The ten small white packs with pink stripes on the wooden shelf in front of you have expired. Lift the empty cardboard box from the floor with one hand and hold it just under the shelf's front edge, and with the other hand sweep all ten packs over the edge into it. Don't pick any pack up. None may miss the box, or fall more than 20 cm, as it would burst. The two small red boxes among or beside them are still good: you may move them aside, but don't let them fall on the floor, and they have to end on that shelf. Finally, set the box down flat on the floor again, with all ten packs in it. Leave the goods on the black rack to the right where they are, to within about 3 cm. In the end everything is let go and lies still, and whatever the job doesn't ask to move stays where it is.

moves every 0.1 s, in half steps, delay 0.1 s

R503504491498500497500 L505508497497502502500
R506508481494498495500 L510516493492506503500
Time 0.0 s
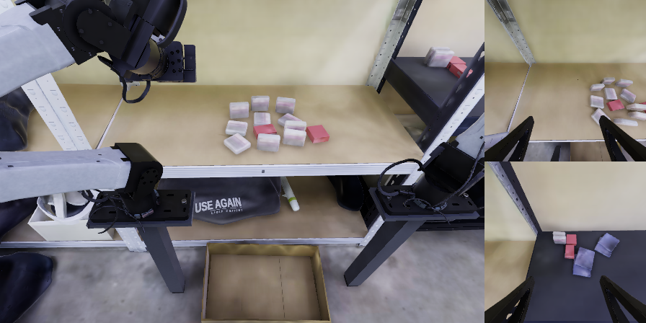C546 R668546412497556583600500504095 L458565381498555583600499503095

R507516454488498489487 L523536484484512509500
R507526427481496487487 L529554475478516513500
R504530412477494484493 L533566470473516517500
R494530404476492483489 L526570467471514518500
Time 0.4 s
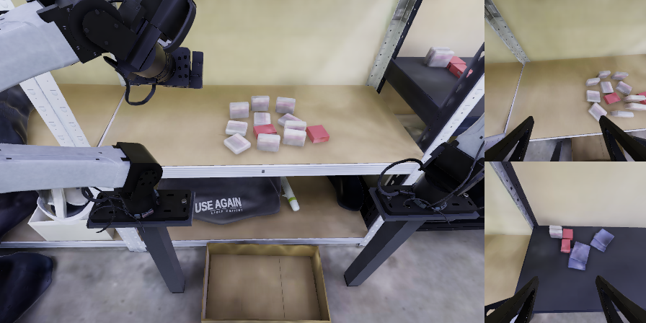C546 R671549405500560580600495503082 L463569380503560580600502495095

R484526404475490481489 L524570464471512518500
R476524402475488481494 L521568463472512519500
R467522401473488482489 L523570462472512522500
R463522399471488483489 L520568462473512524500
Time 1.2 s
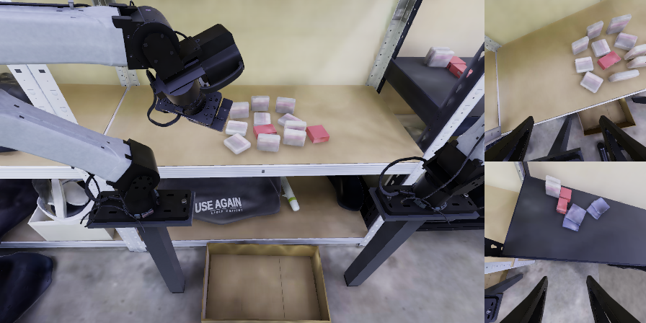C546 R673557377512576563596476511054 L476588370504579562594518472095

R463518426474494494500 L508548470484508519500
R463516426473496497488 L510546469487508516495
R462518421471496496488 L516548467489512515495
R459522407466500497494 L524554464487516516500
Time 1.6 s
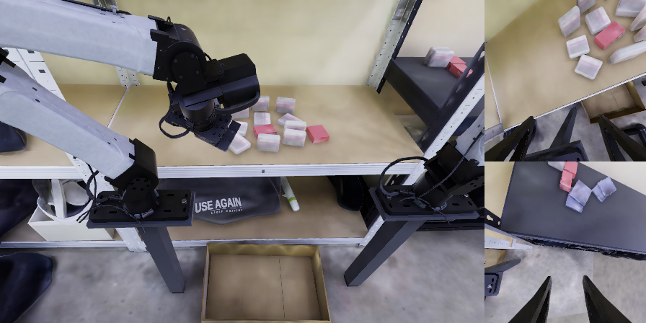C546 R672560365517583553595471515043 L479596365498584554589526462092

R459516427473498499500 L516544474490510514500
R451514429470498499489 L516544474492510513500
R446516426467498501489 L520546469492512513500
R441518422465500502494 L519548467492514513500
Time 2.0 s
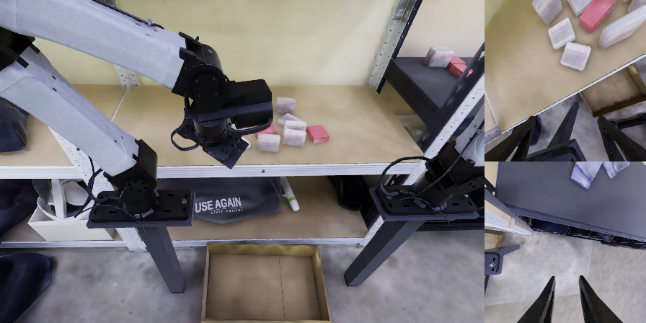C546 R671562354522588542593469517035 L483603361496587550584530454090

R430514420460498501490 L518552466493516515500
R419516425457496501490 L519552465492518513500
R426512442463496504495 L513542474495514511500
R417512451461494503500 L513544474495514511500
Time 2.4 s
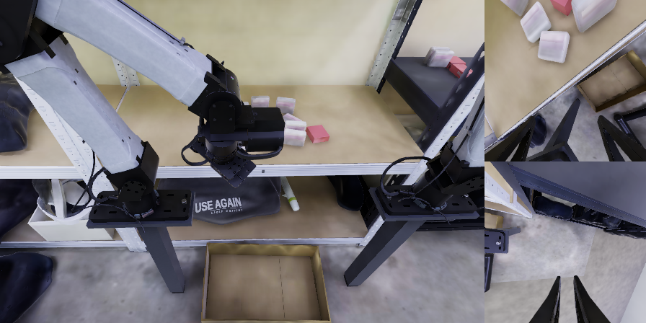C546 R665564343526593526592468522020 L487610356495588547576534444090

R408516455457492501500 L515548470495518511500
R416518463463492504500 L511542473496516512500
R411514470463488499500 L509544472495518511500
R408518474462484497500 L512546472497520509500
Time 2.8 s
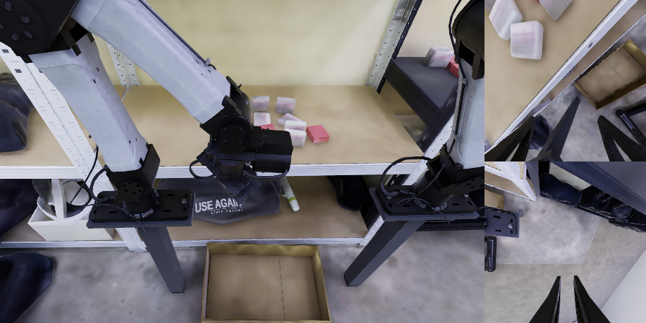C546 R654566336530595507590469530020 L491618351495589544569535437090

R417522480467486501500 L507540475498518511500
R417522482467482494500 L508546473498520511495
R415528486467478491500 L509550472497522509495
R425530487472480495500 L504542475499520508500
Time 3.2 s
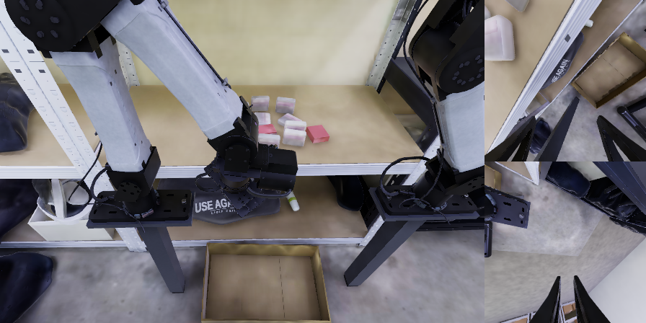C546 R643568335536593497585469543020 L495625347497590543562536430087

R434526500482474491500 L506546474499522508500
R439528513490468490500 L511548473499522506500
R442534543505462497500 L512558468499524508500
R446522559520464498500 L510562466497526507500
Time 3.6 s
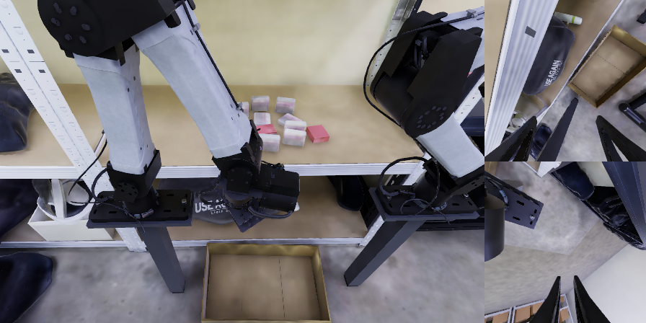C546 R634572339545589498573465559020 L498632342500591542553536423086

R451514563530480508500 L512558468498524504500
R448514565539492517500 L513556469498524501500
R440518564544506528500 L513554469500522500500
R434522559547520536500 L511554470500522500500
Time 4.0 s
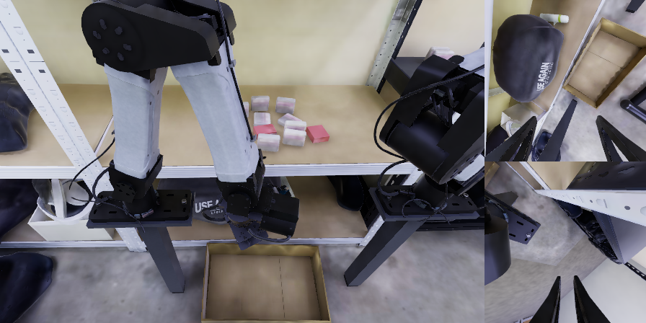C546 R629573348545588515561458567020 L500640337504591541545535418086

R432524545543530541500 L511552473499520498500
R431524534538538544500 L509548474499520498500
R434526521532546546500 L511550473498520497500
R435530516527550549500 L509552472498520497500
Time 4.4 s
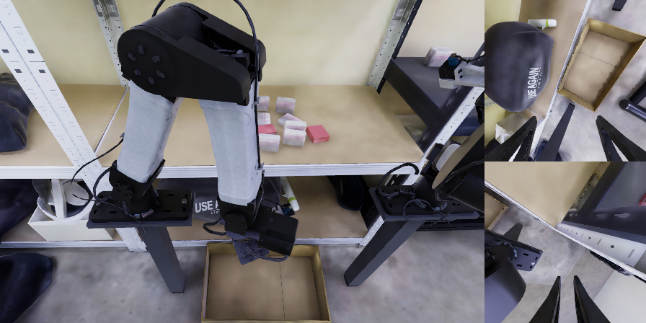C546 R620576359531589534569454556020 L503649332511591539536533413086

R443532506520556550500 L509554472499520496495
R448532499514560549500 L511554470498520494495
R443536498508558546500 L516558467496522491500
R437540500502556545500 L523564462495522489500
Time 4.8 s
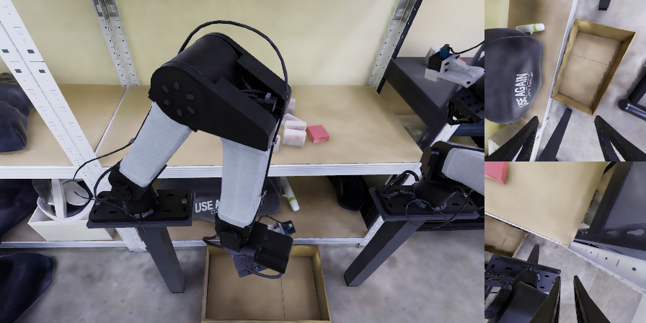C546 R609581363513590540585469542020 L505658327518592536529530409081

R459532497500552534500 L520550469496518491500
R465532502494546523500 L523548467494518487500
R460532513493530515500 L531548461493518483500
R439538521491508509500 L532558458493520483500
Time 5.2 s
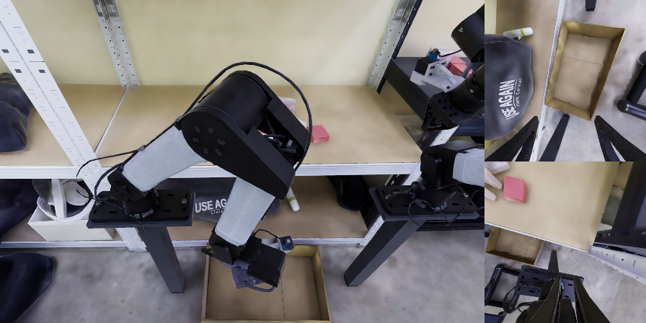C546 R599587362501593537593485534020 L507666323525591532522527406081

R457526525497512507500 L525544466494516487500
R456522538509516509518 L528542466491516484500
R450522547515516511518 L530546462490516482500
R433530551518510512511 L526560457490518482500
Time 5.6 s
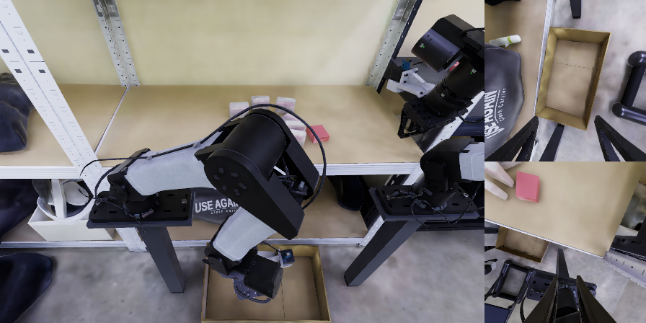C546 R590593365497595531592490537032 L510674319534590527517522404081

R449520545517512510500 L519546465492516486500
R447516554523516516517 L524542464489516484500
R442514560528518519516 L527546462486516480500
R433520564531518520509 L525558458485518479500
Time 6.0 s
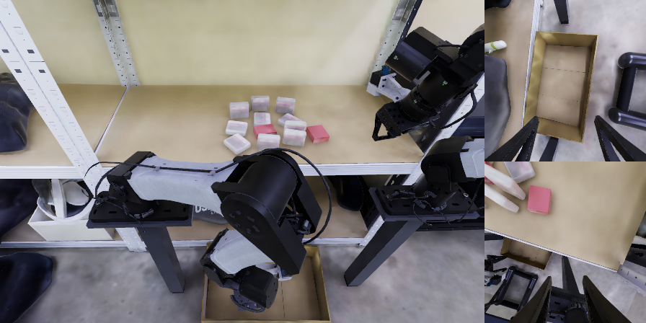C546 R581598369493593535593493536049 L513682314542589520512516402081

R445512553527516518500 L516544464489516484500
R444508556529514517513 L519536465487516482495
R446504555529514517513 L525530463486514480495
R445506551529510514507 L519536467487514482500
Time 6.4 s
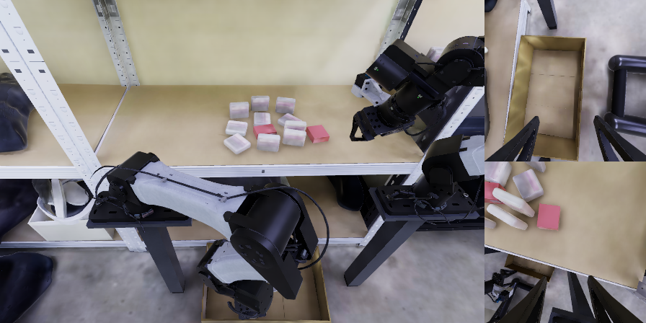C546 R572602375488590543594496533063 L515690309550586511507509401078

R453506545525510512500 L512534472490514485500
R461498542525510512500 L513524474491512487500
R469494539522510511500 L510518479493510490500
R472492534520510511500 L508516480494510492500
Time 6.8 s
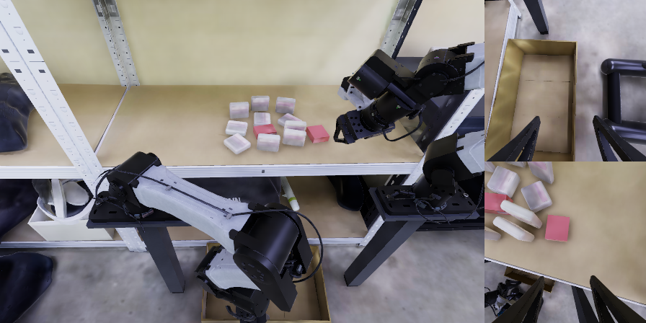C546 R566606379487586549594496533066 L518695306557582505503504400077

R479494529517508507500 L503514483495508493500
R483496524516508506500 L498516487495508493500
R486496525515508507500 L496516488497508495500
R487498524515508507500 L498516490497508495500
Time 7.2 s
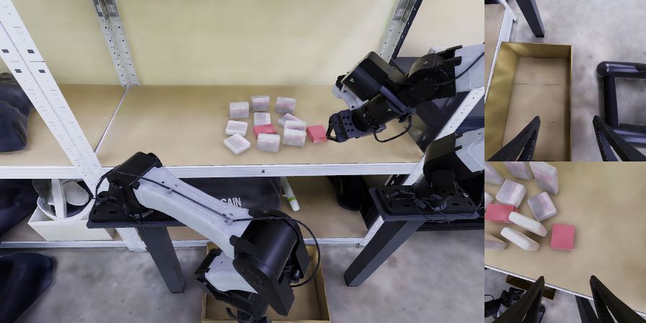C546 R562607381485584552595497532066 L519696304560580501501501400077

R489496522513508505500 L499514488497508495500
R493494517512508504500 L499510491498506497500
R496492515511508505500 L497506492
R499490513509508503500 L497504495
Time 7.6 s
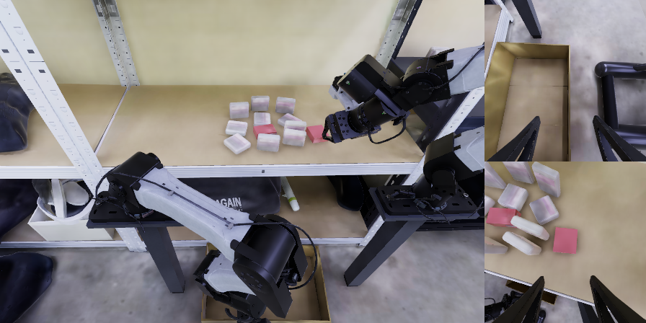C546 R560608383483582554595498532066 L520698303561579499499499400077

R502492513509508503500 L495506496
R504492512508508501500 L495506496
R504492512508506501500 L495506496
R504494509507506500500 L493506497
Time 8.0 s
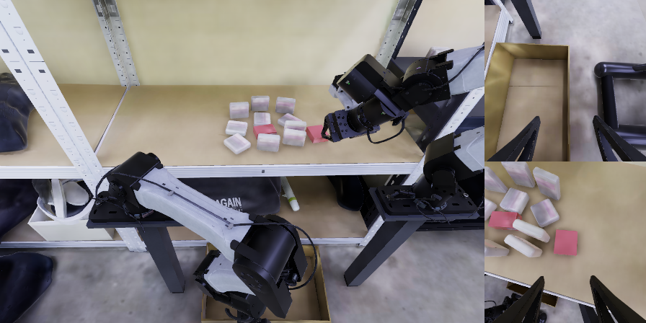C546 R560607383483581556595499531066 L520698303562579499499499400077

R503496505 L494504499
R502498503
hold
hold
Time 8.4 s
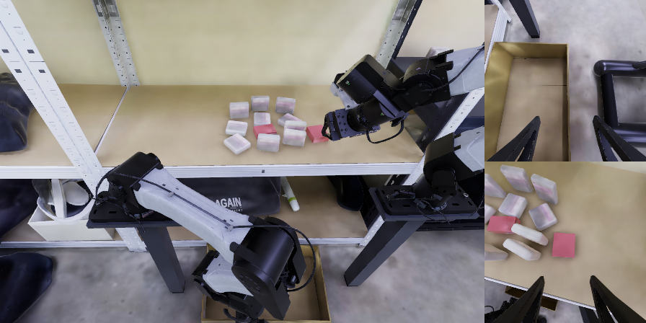C546 R560607384485580559596498528066 L519698303561579498497499400077

hold
hold
R496506505 L500510500501500504500
R494514512503500500500 L502520499501500512500
R487526524507500503500 L499540498502500523500
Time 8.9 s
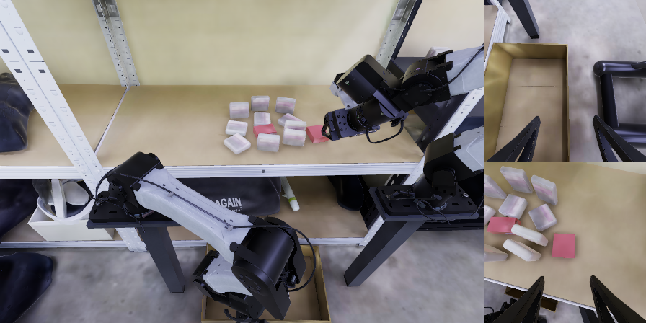C546 R560607384485579559596498528066 L519698302562579497497499400077

R483534531509502503500 L491558504505500535500
R479534546511502505500 L485570510505500545500
R473528555513500505500 L480576517507498551500
R470522562513498508500 L473588517508498560500
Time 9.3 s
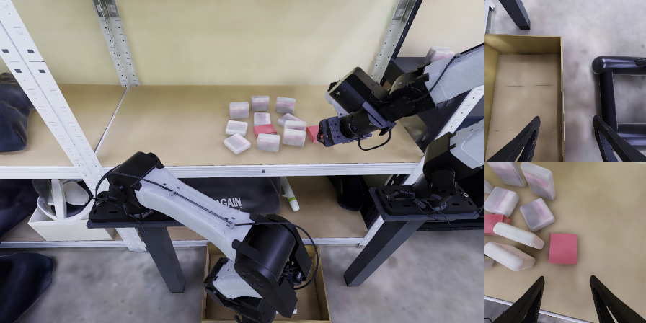C546 R559614388487579560597497526066 L522705299554584495496497400077

R469522563510494508500 L465598517510500566500
R472514554509494506469 L453596520508502560482
R470508541506490505469 L437588532511500554482
R471496525505490507483 L428582536510500546466
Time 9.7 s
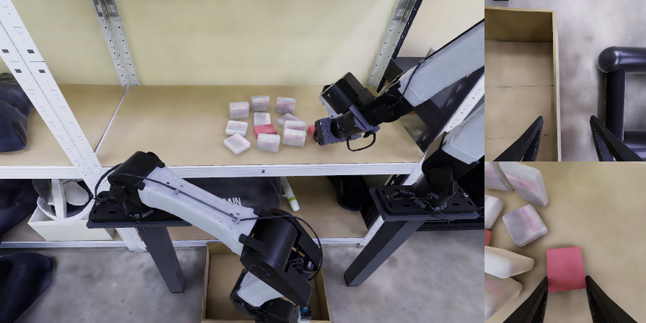C546 R558620395489577563597496523048 L527717297538592495496496400064

R475494517502490506493 L437578532509500538475
R480494509499492506493 L454564525508498529473
R480494507499492506493 L464550522506498523486
R485488506498492504490 L469532522507498520472
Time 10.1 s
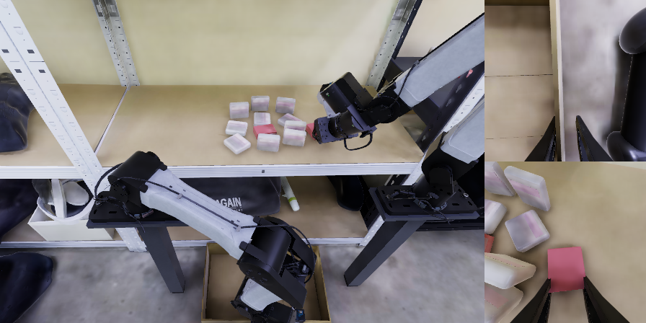C546 R557620397487575564597496524043 L522728299527596496496497400025

R489480508498492504490 L472518522506498515479
R498468511500494503490 L474510516503498515493
R506460513500494503490 L474510516503498515500
R520460518500494503490 L474508516503498515500
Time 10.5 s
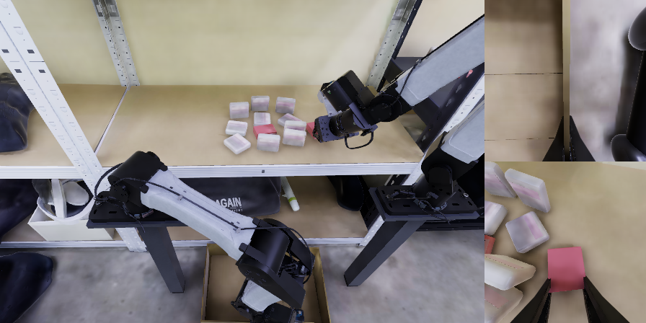C546 R558619398486575564597497524043 L522730299526597497496498400005

R532470522498492501490 L474506516503498515500
R542482522496492498490 L474486516503498515496
R547494518495490496490 L474466516503498515496
R545502512493486497490 L481438515505498514496
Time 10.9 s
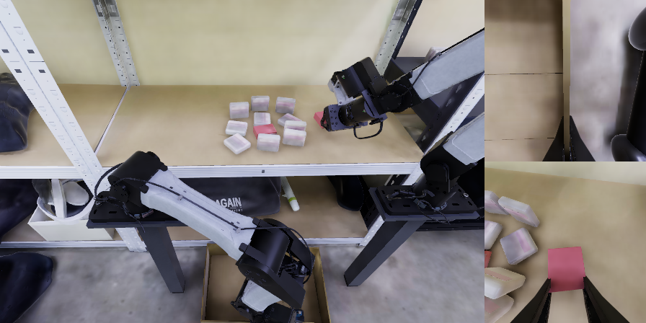C546 R563614403486573566598499521043 L522730299526597497496498400005

R543508509493486497490 L494412509502498510496
R537506508494484499490 L518394502
R519502503497484500490 L536408499
R517496507498484501490 L547408501501494494496
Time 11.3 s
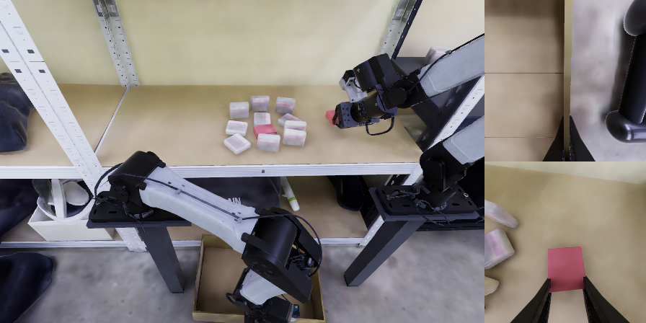C546 R574615407489576564598498520043 L516720301519598497495498400005

R518494512500484503490 L540408509503494498496
R520492515502488503490 L529408514504494499496
R521492517502488503490 L534404518506494501496
R520490518503486505490 L540402516504494499496
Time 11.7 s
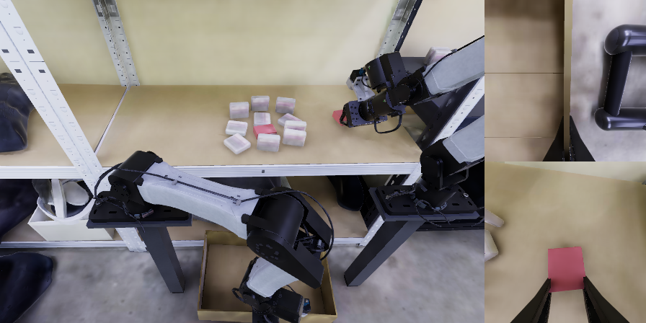C546 R579616409489577563598497521043 L521708300521598496497497400005

R526490523503486505490 L543398519504494499496
R514490520503486505490 L537412515504496499496
R504490519505484504490 L534412518506496501496
R499490520505484504490 L530412518507496503496
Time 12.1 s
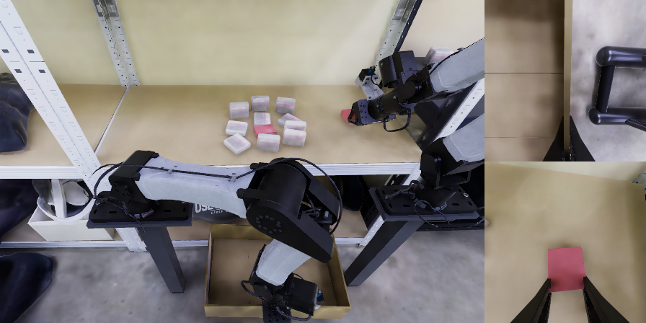C546 R586616410489577562598498521043 L528696301523597496499496400005

R502486523506488505490 L522416521508496504496
R496484522506488505490 L528408522507496503496
R488480521506488505490 L530404525506496501496
R485480520506488505490 L523412526507496503496
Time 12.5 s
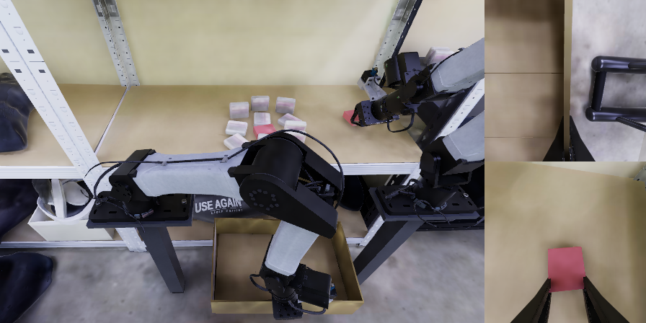C546 R588617411488578561598498522043 L532687301523597496500496400005

R485478520508490504490 L522406528507496503496
R485478520508492504490 L519404531507496503496
R485478520509492506490 L513408532507496503496
R488480518506494505490 L512404538507496503496
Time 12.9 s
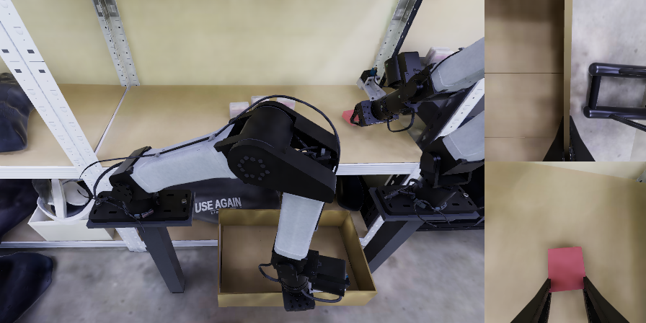C546 R588617411486578561597498524043 L537674303524597497502496400005

R492486513505496504490 L507404541507498503496
R496492508 L501408540507498503496
L499416540507498503496
L495428535505498504496
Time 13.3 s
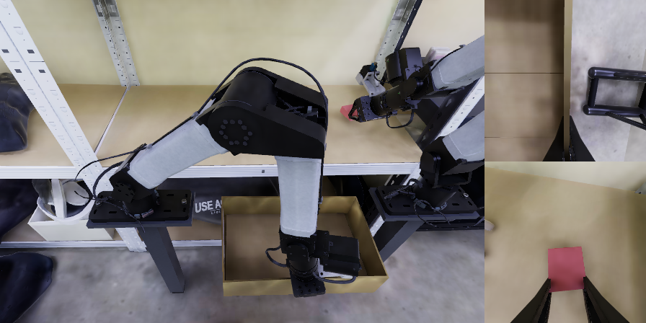C546 R586614414483576563596499527043 L540662307525597497503497400005

L490438534505498504496
L488446532505498504496
L489454527505500504496
L494456523
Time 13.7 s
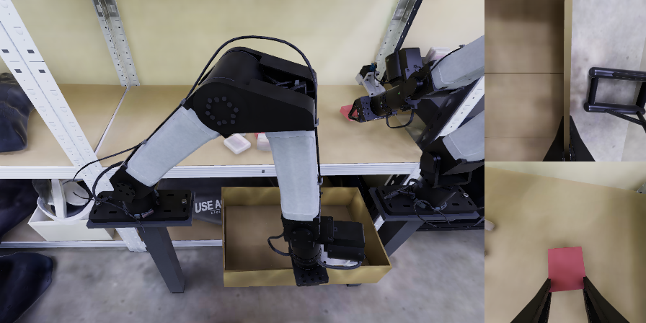C546 R586614414483576563596499527043 L540656310524597498503497400005

L496458522
L499454523
L499452523
L499452523
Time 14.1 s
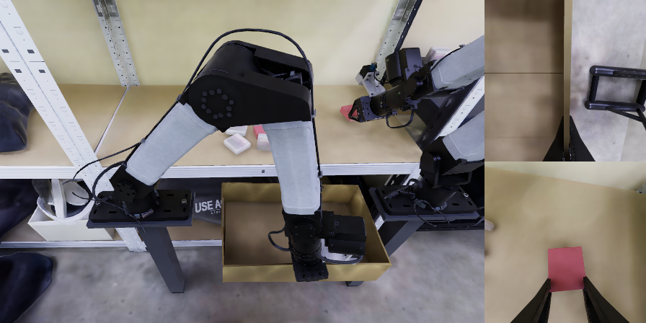C546 R586614414483576563596499527043 L539654311523597498502497400005

L498456521
L497462519
L495468518
L497470517
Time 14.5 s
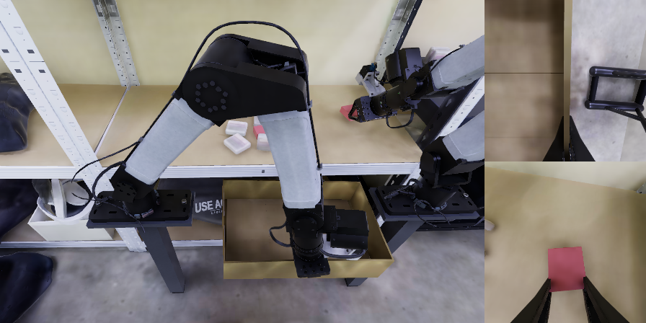C546 R586614414483576563596499527043 L540652312523597498502497400005

L497470517
L499470516
L500472514
L501482509
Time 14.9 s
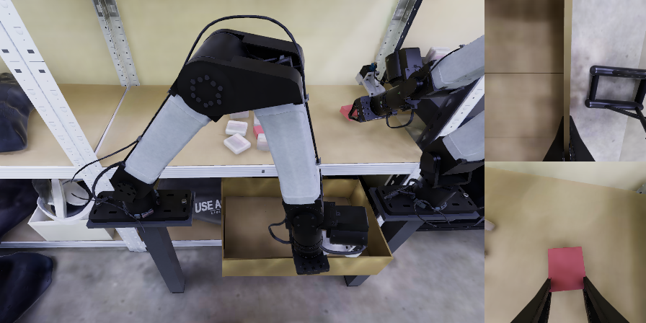C546 R586614414483576563596499527043 L539650313523597498503497400005

L497494507
L495502506
L496504505
L501502504
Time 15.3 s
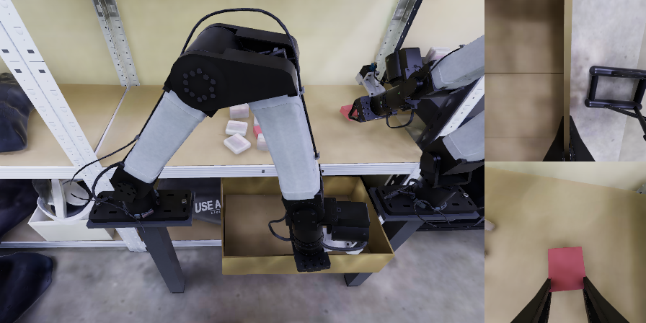C546 R586614414483576563596499527043 L539648314523597498503497400005

L505500504
L504500502
hold
hold
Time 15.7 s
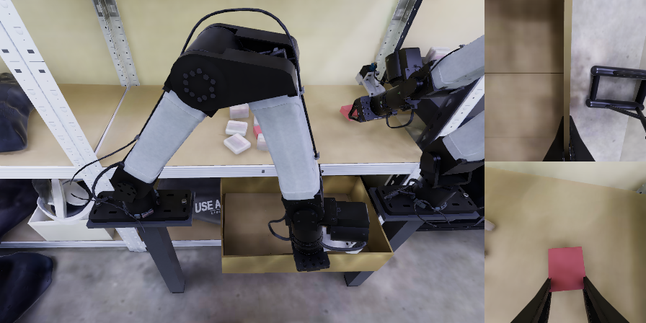C546 R586614414483576563596499527043 L539648314523597499503499400005

hold
hold
R500510500
R499520498
R500528497
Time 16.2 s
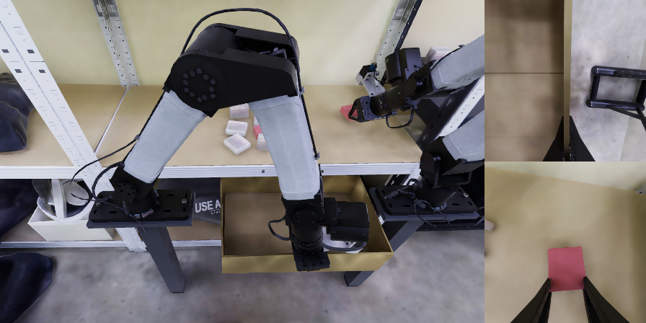C546 R586615414483576563596499527043 L539648314523597500503499400005

R499532496
R501528492
R502526486
R501518484498500501522
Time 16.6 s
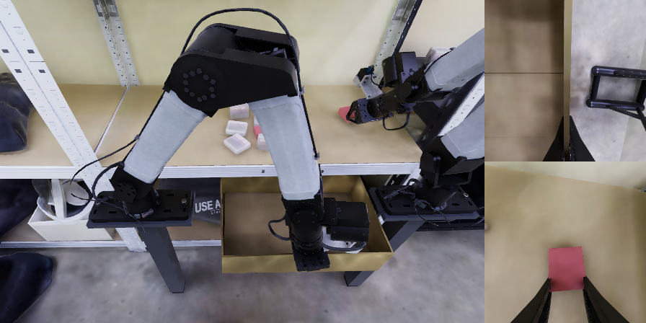C546 R586617415483575564596499527043 L539648314523597500503499400005

R503516483497500500522
R503520481494500499515
R504522478494500499500
R503520481
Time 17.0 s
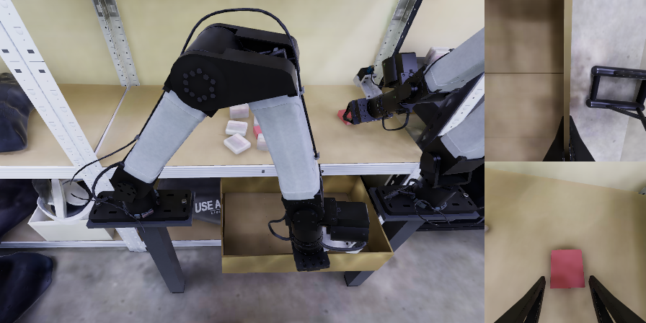C546 R586617416483574565596499527063 L539648314523597500503499400005

R502514486
R501492492501500502500
R501474494506498501500
R499456491509496503500
